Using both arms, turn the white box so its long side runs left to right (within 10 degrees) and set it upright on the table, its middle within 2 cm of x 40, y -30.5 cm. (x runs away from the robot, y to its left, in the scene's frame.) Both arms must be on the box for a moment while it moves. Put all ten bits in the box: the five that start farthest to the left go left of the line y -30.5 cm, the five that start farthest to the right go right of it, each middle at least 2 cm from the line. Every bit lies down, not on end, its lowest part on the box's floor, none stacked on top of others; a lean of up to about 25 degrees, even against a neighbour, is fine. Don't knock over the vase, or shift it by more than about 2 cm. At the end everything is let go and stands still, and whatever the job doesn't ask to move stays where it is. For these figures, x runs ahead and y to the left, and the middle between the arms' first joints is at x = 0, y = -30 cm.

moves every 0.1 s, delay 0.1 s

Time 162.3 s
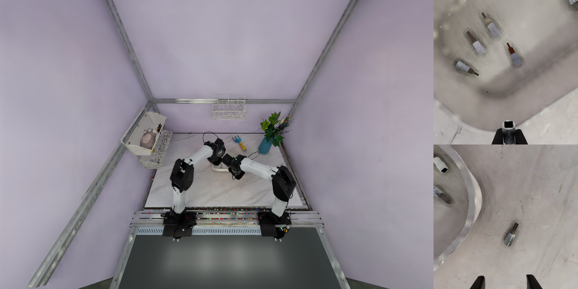C551 R539706354515595526567509427034 L503705375512599511579497439009

R500528496505517495500 L507502520501470503491
R504528499505517495500 L503506515501470503491
R507528501505517495500 L502508513501470503491
R509528502504512495500 L500509511502470503491
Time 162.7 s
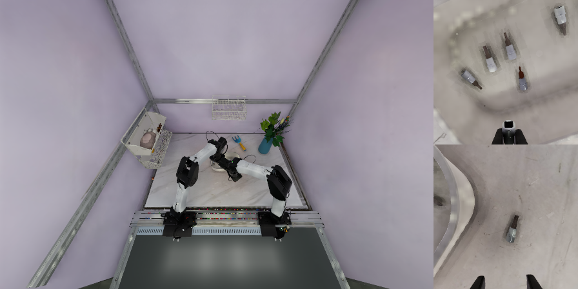C551 R537710352519594528554514417034 L505708381508599511593497463009

R510528502502507494500 L499509510503470503491
R511527502501503494500 L499510509503476503491
R511527503500502493500 L499512510504482502491
R512527503499501493500 L499514511504489502491
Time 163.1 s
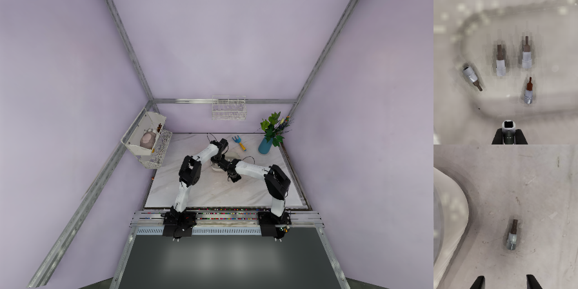C551 R537713353520594529547516413034 L505713381503599510599498487009

R512527502499500493500 L499516510505493502491
R513526502499500493500 L498518510504496502491
R513525502499500493500 L498517509504497503491
R512522502499500493500 L498511510504498502491
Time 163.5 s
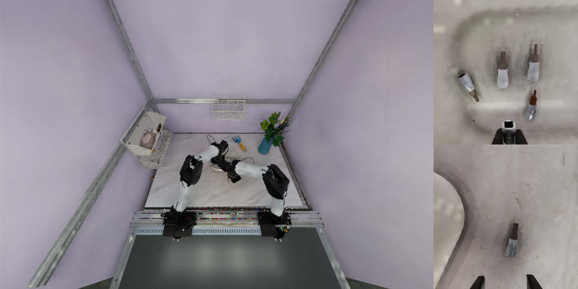C551 R538716353520594529546517413034 L505719382503599510600498493009

R512522501499499493500 L498509509504498502491
R513522501499499493500 L497507509504498503491
R514522500498499492500 L497508508504498503491
R513520500498499492500 L496507507503498503491
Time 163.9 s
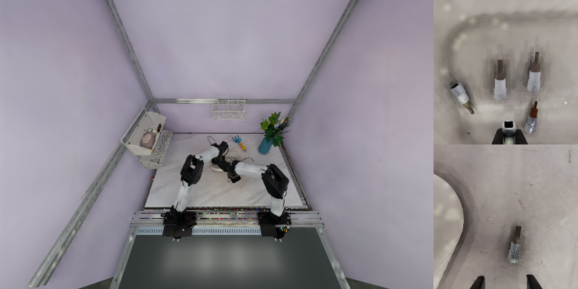C551 R538718354520593529546518413034 L505722383503599511600498493009

R513520500498499492500 L495507507503498503491
R513521500498499492500 L496507507503498503491
R514521500498499492500 L496508507503498503491
R514520500498498492500 L495507506503499503491
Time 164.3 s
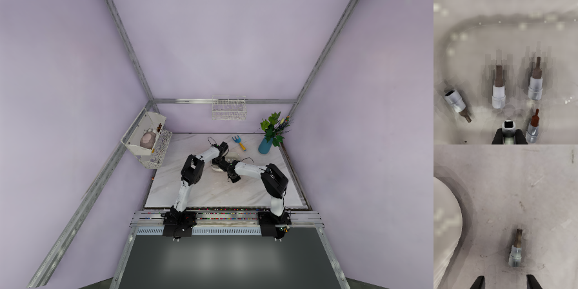C551 R538719354520593529545517413034 L506724384503599512600498493009

R514519499498498492500 L495504506503498503491
R513518498498498492500 L495501506503498503491
R513517498498498492500 L496500506503499503491
R513517498498498492500 L495500506503499503491
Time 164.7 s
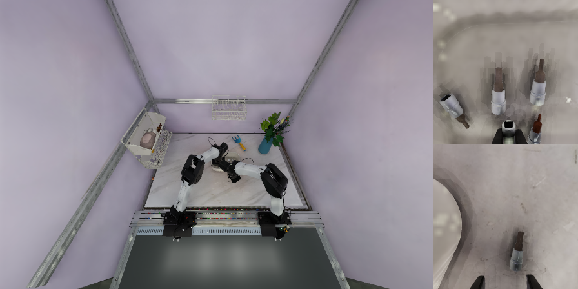C551 R538720355521593529545517413034 L505725384503599511600498493009

R511515498498498493500 L496500506503499503491
R507508499499499496500 L496500505502499503491
R503502501 L497500504
R502502500 L499499503
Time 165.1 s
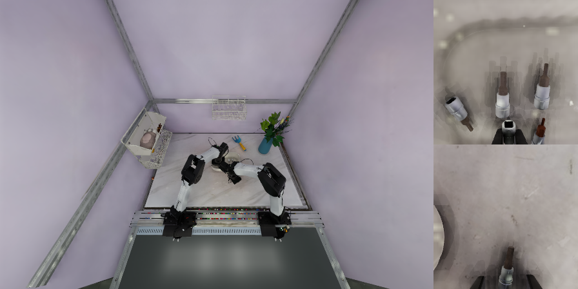C551 R541724354525593528548513413034 L505726384501599513600500494009

R502502500 L500497503
R502502499 L501496502
R502502499 L501497502
R502502499 L501498501
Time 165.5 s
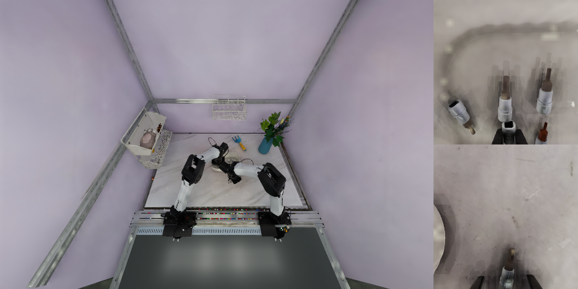C551 R541724354525593528548513413034 L504725385500599514600501494009

R502502499
R502502499
R501502499
R501502499
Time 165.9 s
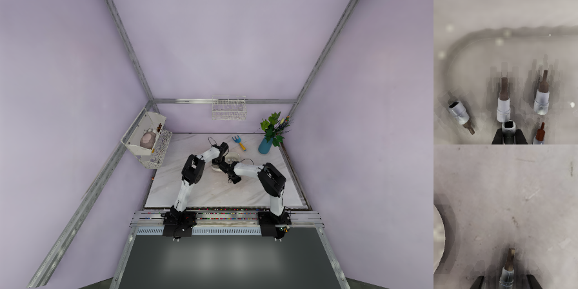C551 R541724354525592528548513413034 L505725386500599515600501494009

R501502499
R501502499500500500466 L500499499500500499514
R501502499500500500466 L500498499500500499509
R499500501500500500486 L500488497500500500507
R498500501501500501491 L501479495
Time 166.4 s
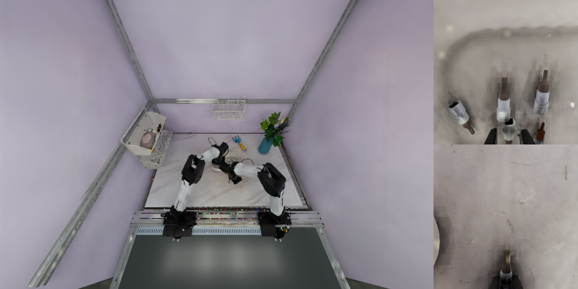C551 R542724354527592528548512413010 L505725386500599514600501494019

R498484501500495502491 L500465494
R497468502499491502491 L499454493
R499453504497484503491 L498446491
R499438507497478504491 L496440489502502498500
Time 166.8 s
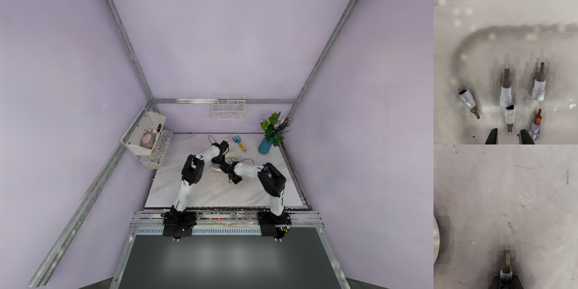C551 R542723354527592527552509415010 L504719385499599513600501495018

R500432516497474507491 L487446486503503498500
R503437522496472506491 L478455483503504499500
R503454515496478505491 L479470485502504500500
R493465518495476504491 L474480486501505500500
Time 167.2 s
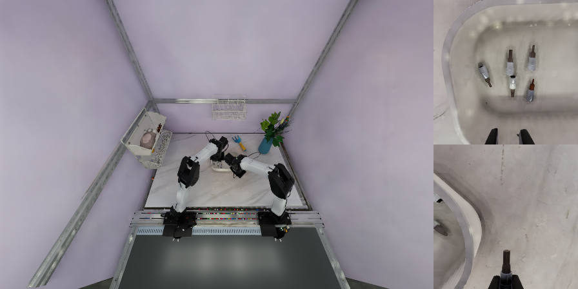C551 R545710361519594529567508426010 L502705382501599516600500494018

R482469522494473504491 L469487489501505500500
R469470528495470505491 L465489489501505500500
R464479528494469504491 L468485491504506498500
R466489518492469502491 L474484493505507497500
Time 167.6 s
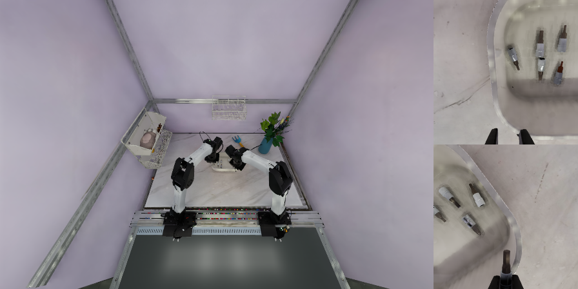C551 R541704371512595528582506443010 L492704378499599513600502492018

R467493514492469502491 L476486493505508497500
R472496511493469502491 L479487495505508497500
R476499509493469502491 L479490495505507497500
R482502506494469502491 L481490495505507497500
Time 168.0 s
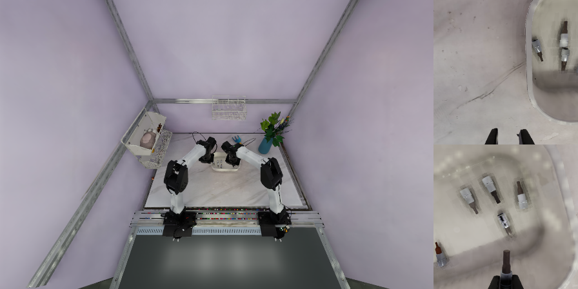C551 R532707377507597522595501468010 L483702376499599516599503488018

R485504504494469502491 L482490494505507497500
R487504503496473503491 L484489495505508497500
R487503504497476504491 L486490494505508497500
R486504505499483505491 L487490494505508497500
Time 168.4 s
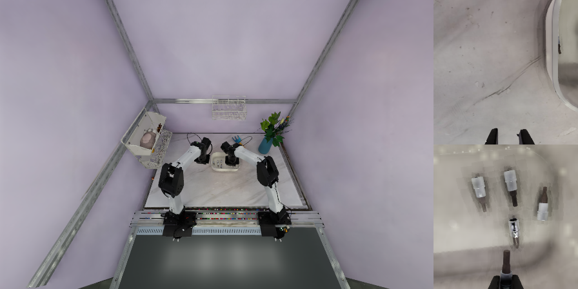C551 R530713378505599515600496494010 L476701375500598517599503485018

R487507506500489506491 L488491494504507497500
R488508505501494506491 L491491493505507496500
R489509504501496505491 L493491492505507496500
R489503504501498506491 L497492493504506497500
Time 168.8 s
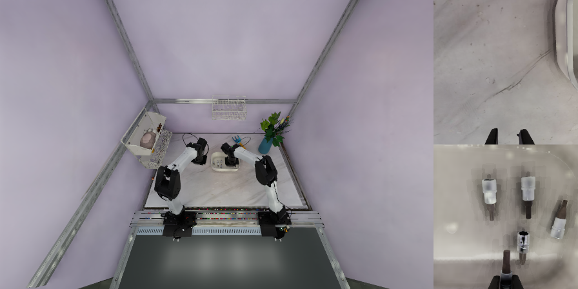C551 R530719379504599513600496505010 L471700373501598519598502481018

R488500504501498506491 L502491495504506497500
R488499504501499506491 L506493496504505497500
R489499503501499506491 L507493495504505497500
R490498502500499505491 L507493495504504497500
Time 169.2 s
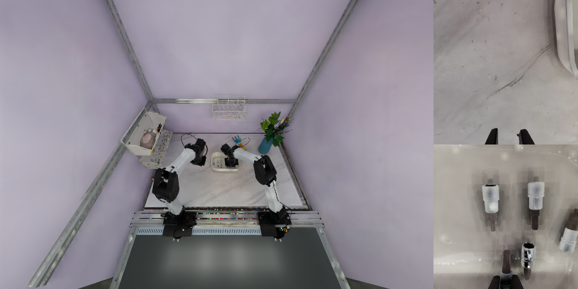C551 R529722380503599514600496505010 L470699371502598520598502478018

R490498502500499505491 L508492496504505497500
R490499502501499505491 L510493495504505497500
R490501503501499505491 L511493495504506497500
R490501503500499505491 L510494495504505497500
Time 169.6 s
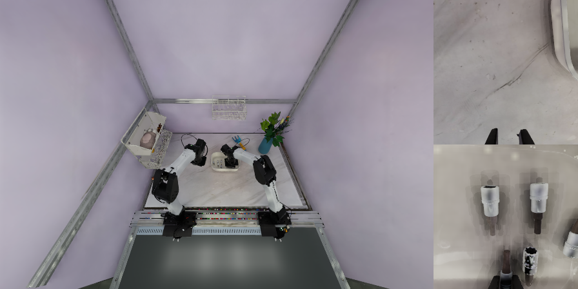C551 R529723380503599514600496505010 L471698371503598521597502477018

R490501502500499505491 L507494497503504497500
R490501501500499505491 L506494498503503497500
R490501501500499505491 L505494498503503497500
R491500501500499505491 L505494498503503497500
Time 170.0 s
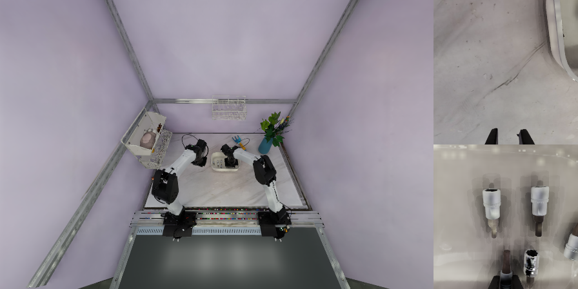C551 R529723380503599515600496505010 L472698370503598521597502476018

R491500501500499505491 L505494498503503497500
R491500500500499504491 L505494498503503497500
R492500500499499504491 L504497499502502498500
R492500500499499504491 L502499499
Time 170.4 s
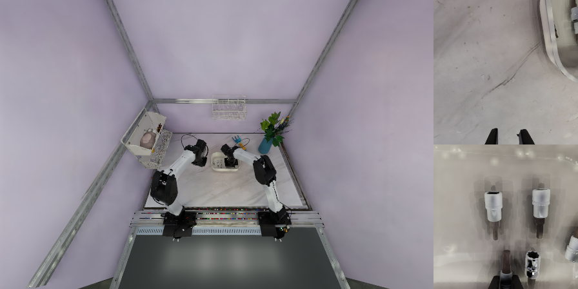C551 R529723380502599515600497505010 L473697370506597523597501474018

R493500499499499504491
R493500499499499503491
R493500499499499503491
R494500499499499503491
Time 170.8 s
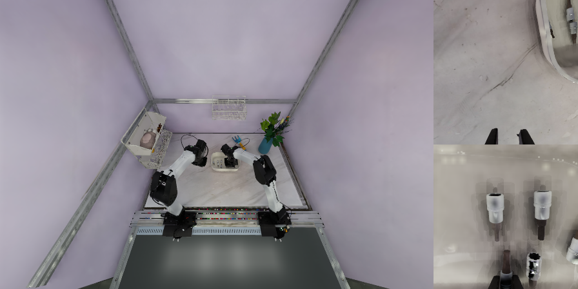C551 R528723381501599516600498505010 L474697369507597524596500473018

R494500499
R495500498
R495500498
R495500498
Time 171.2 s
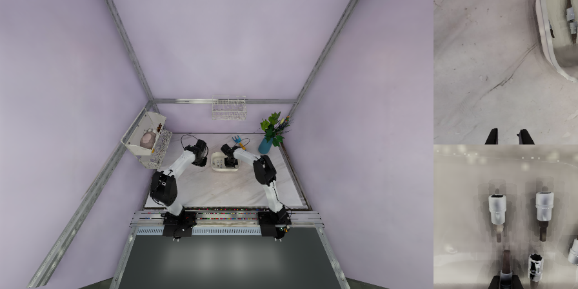C551 R528723381501599516600499505010 L474697369507597524596500473018

R496500498
R497500498
R497500498
R497500498
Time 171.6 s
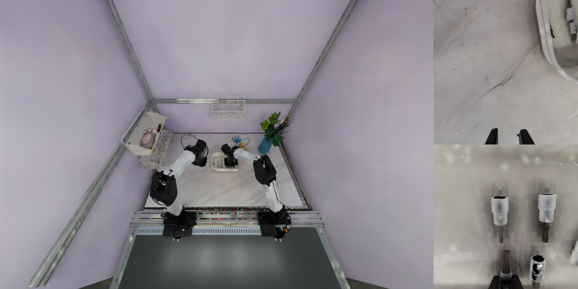C551 R528723381500599516600499505010 L474697369507597524596500473018

R498500498
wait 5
R499500499500500500514
R499500499500500500509
R500500499500500500506
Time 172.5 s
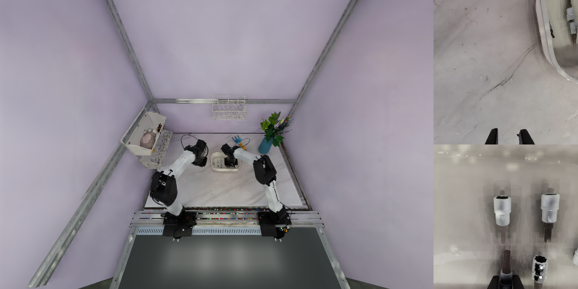C551 R527724381498599514600502505016 L474697369507597524596500473018

R504496501
R505496501502500497500
R504496501501500497500
R504496501
R504480501
R503463502
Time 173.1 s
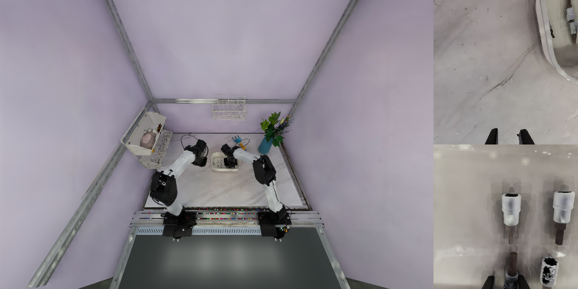C551 R527724380497599513600503506019 L474697369507597524596500473018

R502443503
R500429505503500500500
R501423502503500501500
R504422498
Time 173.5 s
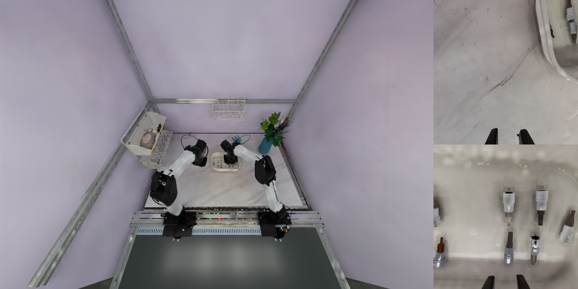C551 R526712382498599513600501506019 L474697369507597524596500473018

R506443495
R507465493
R508488492498500497500
R507493494
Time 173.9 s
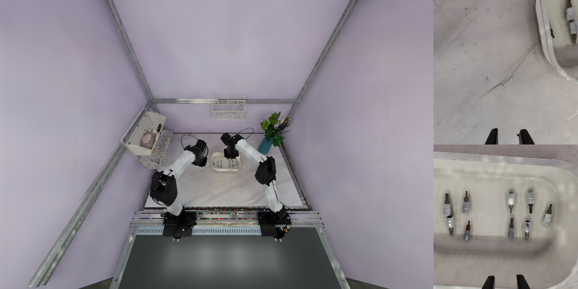C551 R526697382497599515600502506019 L474697369507597524596500473018

R503492498
R502491500
R501491501
R499492502
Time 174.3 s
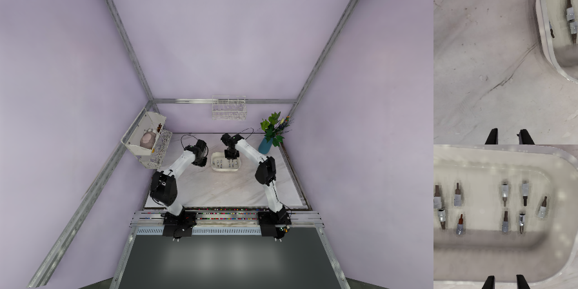C551 R527697381499599513600500506019 L474697369507597524596500473018

R499492502
R498492502
R499493502
R499494501
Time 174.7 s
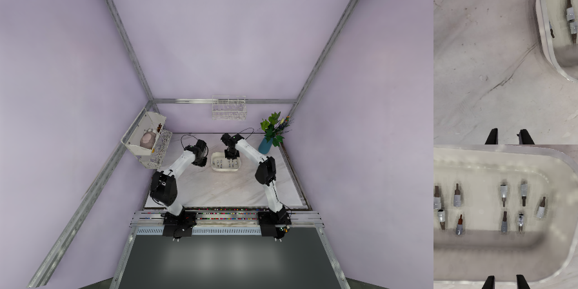C551 R527696381499599513600500506019 L474697369507597524596500473018

R499495500
R500497500
R500497500
R500498500
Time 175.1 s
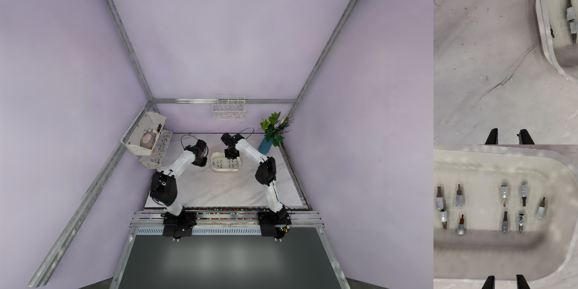C551 R527695381499599514600500506019 L474697369507597524596500473018

hold
hold
hold
hold
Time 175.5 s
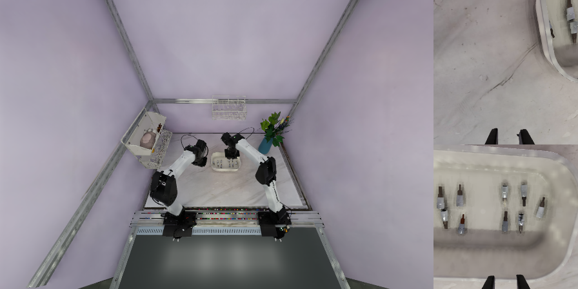C551 R527695381499599514600500506019 L474697369507597524596500473018

hold
hold
hold
hold
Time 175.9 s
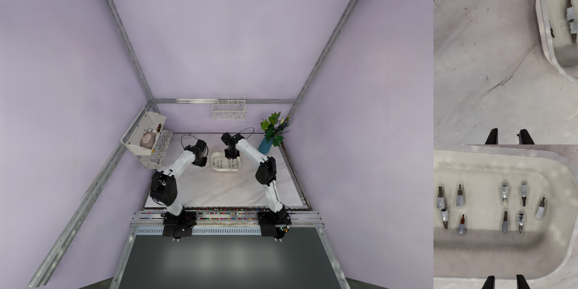C551 R527695381499599514600500506019 L474697369507597524596500473018

hold
hold
hold
hold
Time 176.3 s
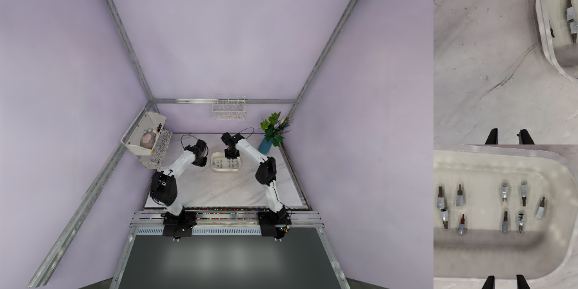C551 R527695381499599514600500506019 L474697369507597524596500473018

done
